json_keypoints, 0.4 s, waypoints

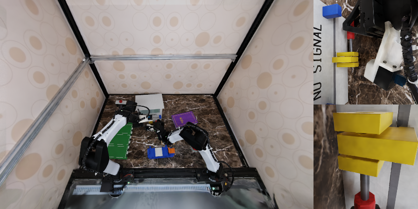R 398 38 37, 93 11 -35, 35 3 94, 15. L 320 152 151, 30 -45 -84, -95 -6 -30, 45. Camera -130 60 887, 64 -1 -76, -1 -100 0
{"right": {"points": [286.3, 24.7, 79.1, 391.9, 37.5, 21.1, 404.0, 38.6, 53.6]}, "left": {"points": [283.9, 206.5, 251.9, 288.5, 150.0, 141.3, 350.6, 154.1, 161.0]}}

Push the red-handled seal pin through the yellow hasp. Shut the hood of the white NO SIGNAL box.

{"right": {"points": [285.0, 33.6, 78.0, 391.2, 46.4, 21.2, 402.3, 47.4, 51.3]}, "left": {"points": [283.9, 206.3, 252.0, 288.2, 149.8, 141.2, 350.7, 154.0, 161.1]}}
